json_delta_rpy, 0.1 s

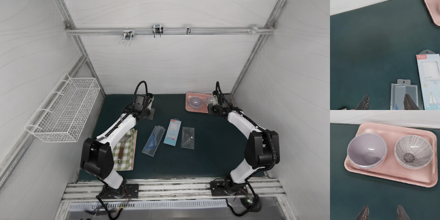R 467 -275 170, 73 6 -68, 7 -100 -1, 33. L 415 143 197, 65 -23 -72, -34 -94 -1, 40. Camera -136 63 877, 64 -2 -77, -2 -100 0

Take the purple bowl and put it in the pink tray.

{"done": true}
